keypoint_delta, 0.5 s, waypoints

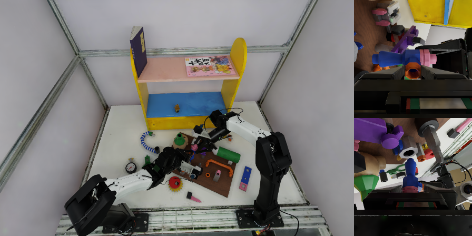R 87 728 413, -78 53 -33, 20 -28 -94, 40. L 55 729 385, 71 38 59, 24 -92 31, 21. Camera 877, -1 76 65, 100 2 0

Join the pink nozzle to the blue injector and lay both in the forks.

R558459509503507524491503514 L505470510490541488490517488
